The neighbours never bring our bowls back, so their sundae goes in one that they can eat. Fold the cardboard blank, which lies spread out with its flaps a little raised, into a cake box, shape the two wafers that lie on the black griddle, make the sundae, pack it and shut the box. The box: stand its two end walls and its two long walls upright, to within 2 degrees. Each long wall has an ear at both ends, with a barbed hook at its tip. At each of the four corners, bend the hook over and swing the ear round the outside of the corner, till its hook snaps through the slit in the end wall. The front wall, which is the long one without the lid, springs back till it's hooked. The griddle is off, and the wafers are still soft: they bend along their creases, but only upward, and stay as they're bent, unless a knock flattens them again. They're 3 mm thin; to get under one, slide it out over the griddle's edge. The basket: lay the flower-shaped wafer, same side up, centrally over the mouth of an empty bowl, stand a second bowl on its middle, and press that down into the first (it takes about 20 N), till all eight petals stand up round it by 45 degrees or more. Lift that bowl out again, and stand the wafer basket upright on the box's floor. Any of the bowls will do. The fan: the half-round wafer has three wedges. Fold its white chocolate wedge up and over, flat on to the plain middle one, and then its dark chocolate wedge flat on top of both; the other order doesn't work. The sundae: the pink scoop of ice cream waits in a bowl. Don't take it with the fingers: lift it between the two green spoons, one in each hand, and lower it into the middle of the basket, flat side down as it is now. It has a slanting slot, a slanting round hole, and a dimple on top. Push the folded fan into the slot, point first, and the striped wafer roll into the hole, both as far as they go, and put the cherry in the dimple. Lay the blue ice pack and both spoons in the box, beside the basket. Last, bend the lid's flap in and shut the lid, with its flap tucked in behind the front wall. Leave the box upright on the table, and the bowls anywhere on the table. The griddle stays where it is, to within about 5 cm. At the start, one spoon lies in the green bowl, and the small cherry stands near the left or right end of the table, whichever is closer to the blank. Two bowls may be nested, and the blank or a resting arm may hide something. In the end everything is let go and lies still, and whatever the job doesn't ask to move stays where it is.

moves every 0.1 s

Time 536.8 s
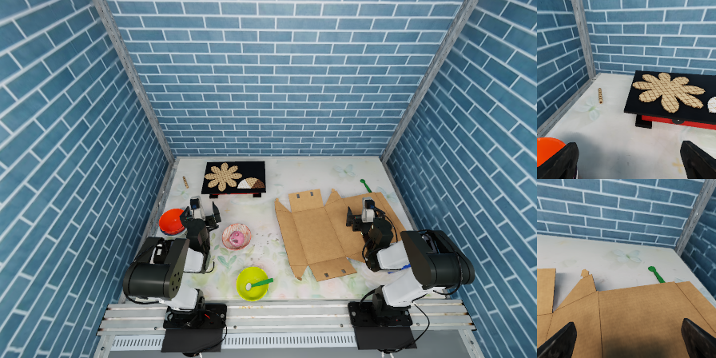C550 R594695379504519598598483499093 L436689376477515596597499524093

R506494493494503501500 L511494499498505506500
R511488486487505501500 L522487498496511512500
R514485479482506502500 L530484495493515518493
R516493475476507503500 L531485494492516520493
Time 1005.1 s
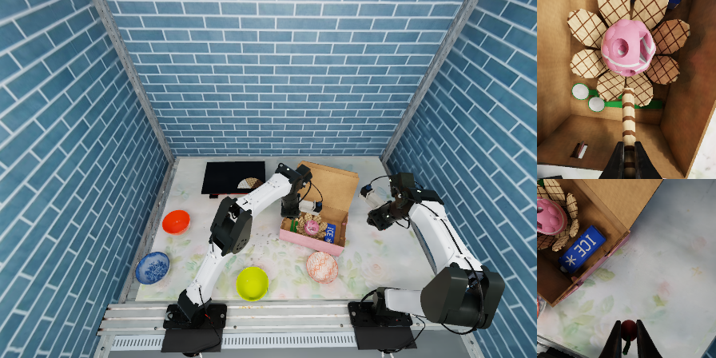C550 R592683353483594528585500552014 L527700366517599498486500401010

L509516501
L509517501
L509517500
L508517500
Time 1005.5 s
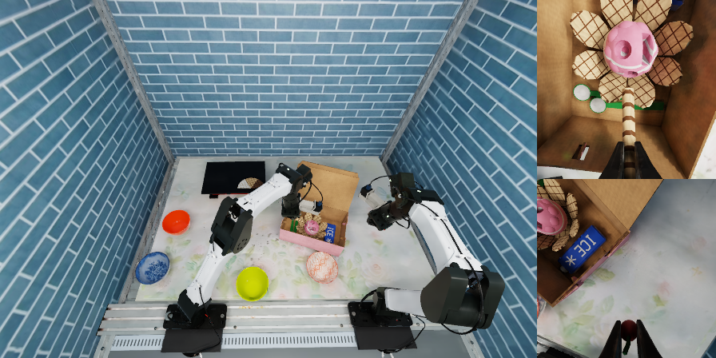C550 R592683353483594528585500552014 L528700367517599498487501401010

L506514499
L505510499
L505510499
L505511499
L504511499
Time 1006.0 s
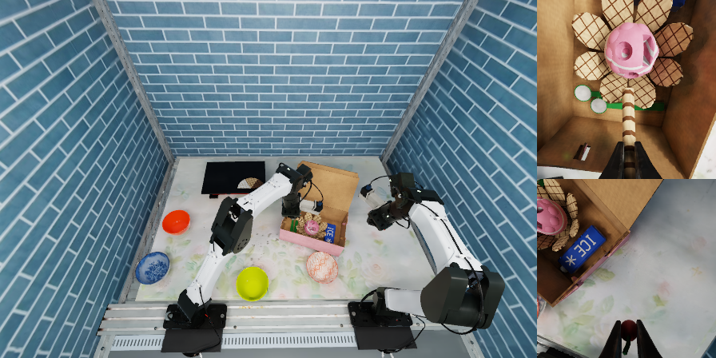C550 R592683353483594528585500552014 L528700367517599499487501401010

L504512498
L504512498
L504512498
L504512498
L504512498
L504512498
L504510499
L502506500
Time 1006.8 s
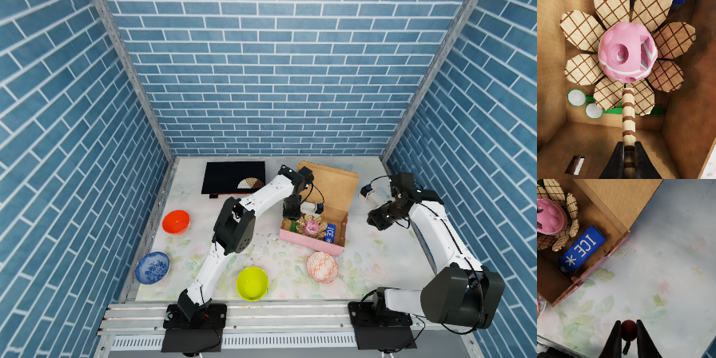C550 R592683353483594528585500552014 L529703366516599497486499401010

L501501502
L500498502
L500498502
L500498502
L500498502
L500498502
L500498502
L500498502
L500498502
L500498502
L500499502
hold
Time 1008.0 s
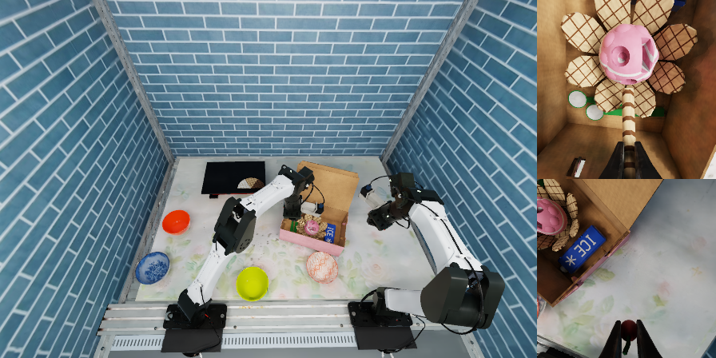C550 R592683353483594528585500552014 L529703366516599497486499401010

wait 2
L499500500
L499500499
hold
L499501499
L499501498
L500502498
L500503497
L500503496
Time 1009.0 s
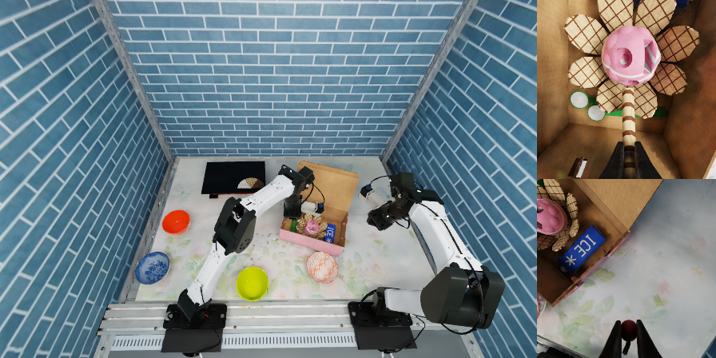C550 R592683353483594528585500552014 L529703367516599498487500401010

L500504496
L500504496
L499503496
L499503496
L499502497
L500501497
L500501497
L500501497
L500501498
L500501498
L499501498
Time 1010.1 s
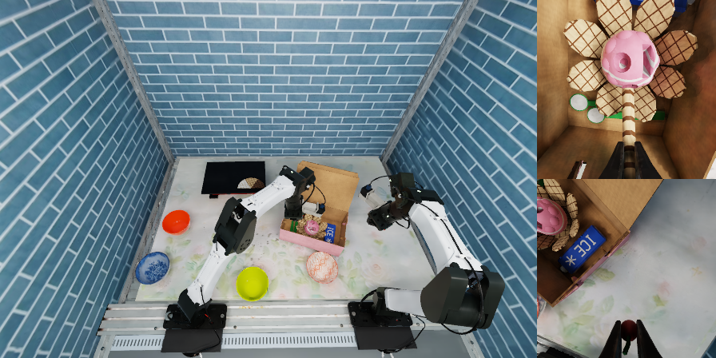C550 R592683353483594528585500552014 L530703366517599498487500401010

L499502498
L499502498
L499502498
L499502498
L499502498
L499502498
L499502499
L498502499
L499502500
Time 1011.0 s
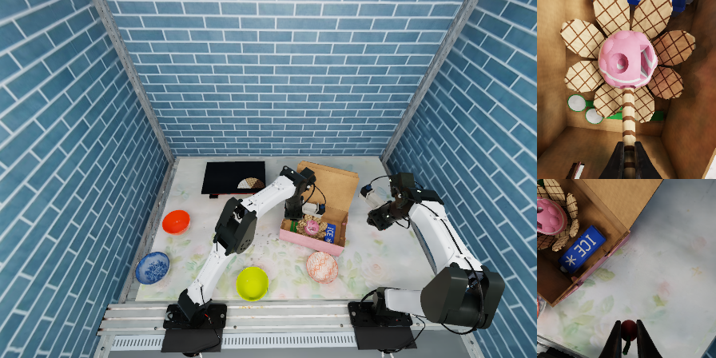C550 R592683353483594528585500552014 L530704366516599497486499401010

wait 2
L499499500501500500500
L499498501
L500499500
L500500500
L500501500
L500502500
L500503501
L501503501
L501503501
L502504501
L502503502
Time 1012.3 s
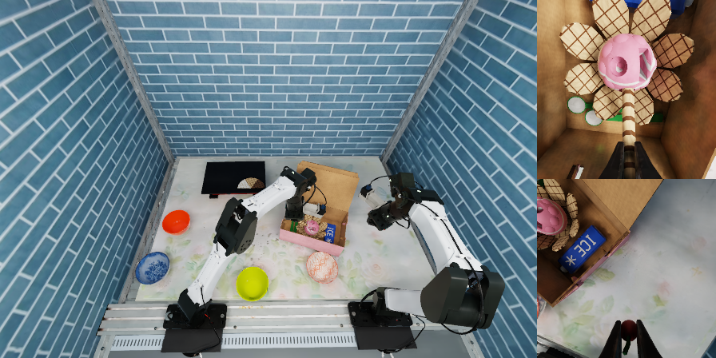C550 R592683353483594528585500552014 L531704365516599497486500401010

L503503503
L504502503
L504502502
L503501501
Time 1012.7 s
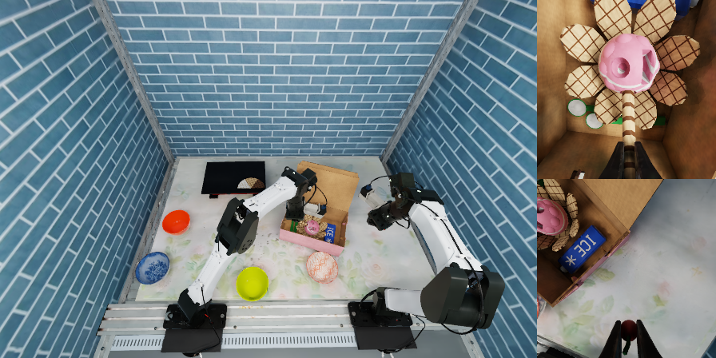C550 R592683353483594528585500552014 L532705366516599497486499401010

L503501500
L504501501
L504501501
L503501501
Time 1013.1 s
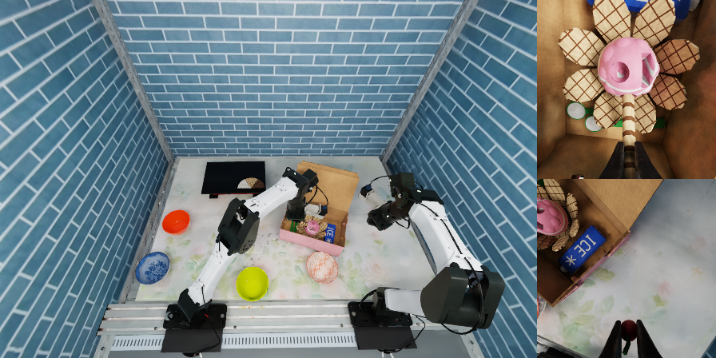C550 R592683353483594528585500552014 L533705366516599497486499401010

L502500501
L500501501
L499501500
hold
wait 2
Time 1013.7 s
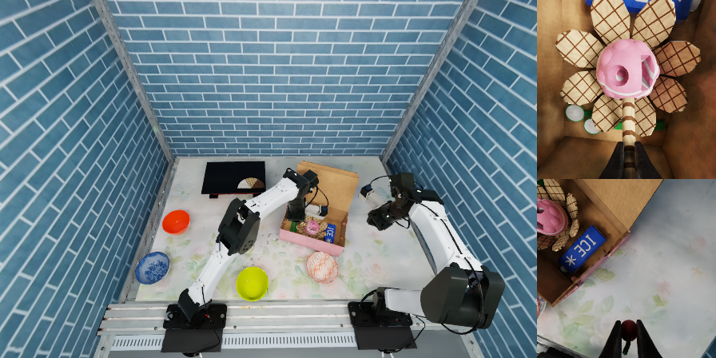C550 R592683353483594528585500552014 L533706365516599497486499401010

hold
L498498500
L497498500
L496497500
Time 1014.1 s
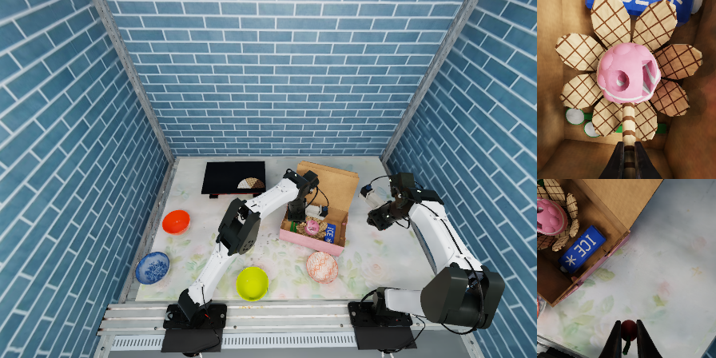C550 R592683353483594528585500552014 L534707365517599497486500401010

L496497500
L496497500
L496497500
L496497500
L496497500
L497497500
L498497500
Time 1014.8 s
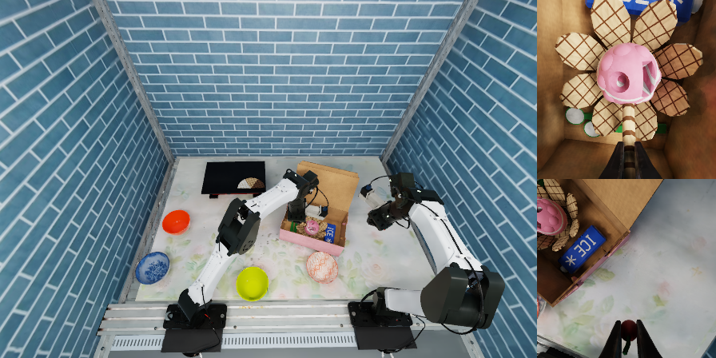C550 R592683353483594528585500552014 L534707365517599498486500401010

L498497500
L498497501
L498497501
L499497500
L499497500
L499497500
L499497500
L499497500
L499497500
L499497501
L499497500
L499497500
L500497500
L500497500
L500497500
L500497500
L500496500
L501495500
L502495500
L502495500
L503495501
L503495501
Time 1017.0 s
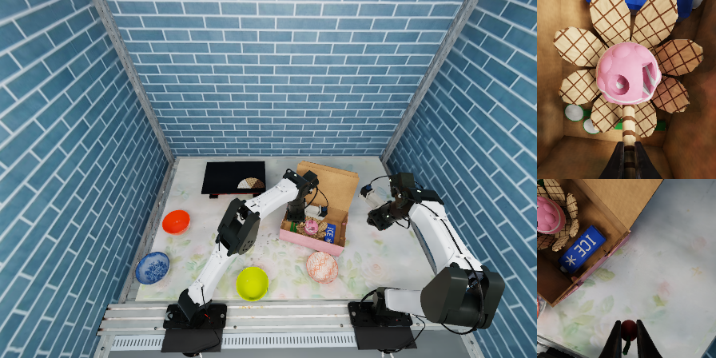C550 R592683353483594528585500552014 L533706365515599498487500401010

L505495501
L506497501
L508498501
L509499501
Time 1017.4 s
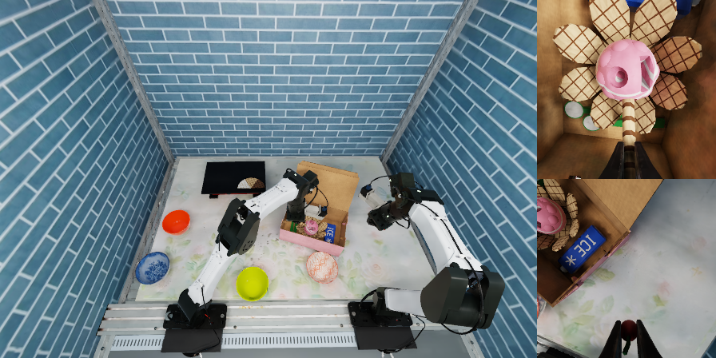C550 R592683353483594528585500552014 L532706365514599498487500401010

L510499501
L510500501
L510501502
L511502501
L511502502
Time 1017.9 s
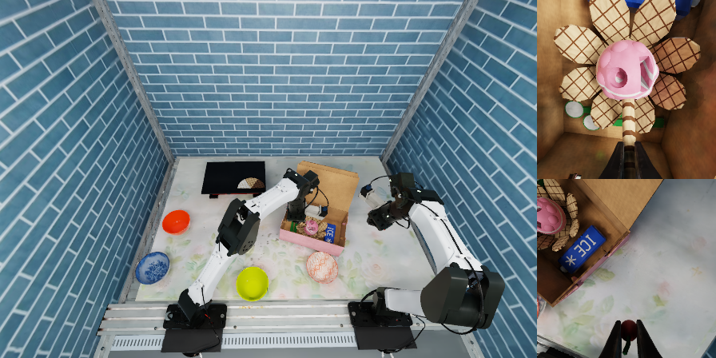C550 R592683353483594528585500552014 L532705365514599498487500401010

L511502501500501497500
L510503501
L509505501
L509505501
L509505501
L509505501
L509505501
L509505501
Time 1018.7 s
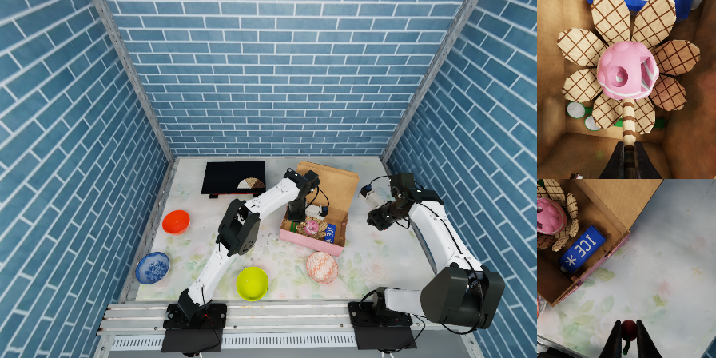C550 R592683353483594528585500552014 L533705365515599499487501401010

L507505500
L506505499
L504505499
L504505498
L504505499
L504505498
L504505498
L504505498
L504505499
L503505499
L503505499
L503505499
L503505499
L503505499
L503505499
L503505499
L503505499
L503505499
L503505499
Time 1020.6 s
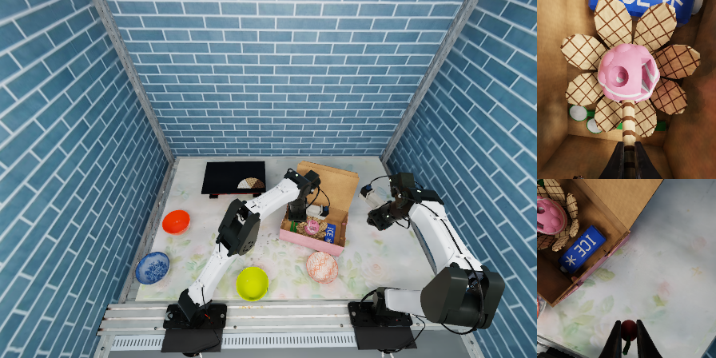C550 R592683353483594528585500552014 L534705365516599500487502401010

L503505499
L503504499
L502502500
L502499501
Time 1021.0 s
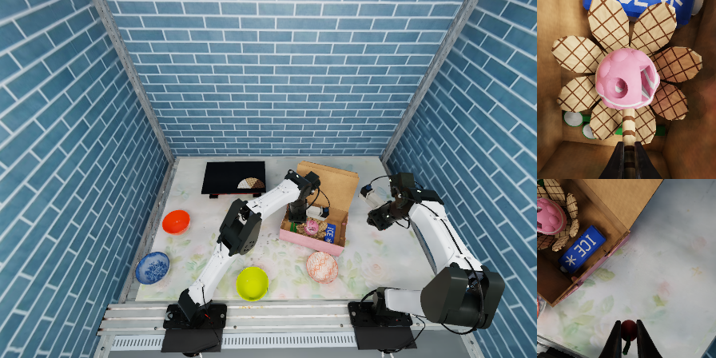C550 R592683353483594528585500552014 L534707365516599498486500401010

L501497501
L501497501
L501497501
L501498501500500500500
L502500501
L502500501
L502501500
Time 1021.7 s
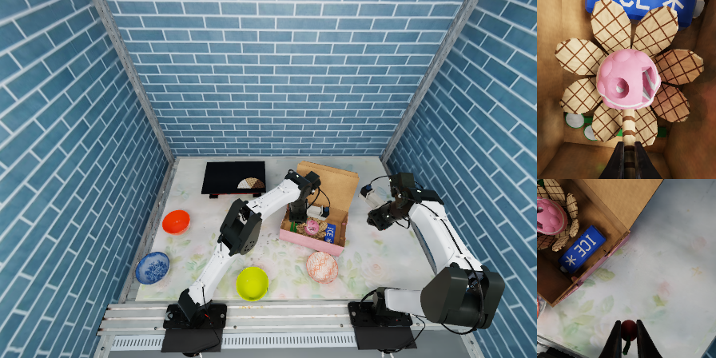C550 R592683353483594528585500552014 L535707365516599498486500401010

L502501500
L502501500
hold
hold
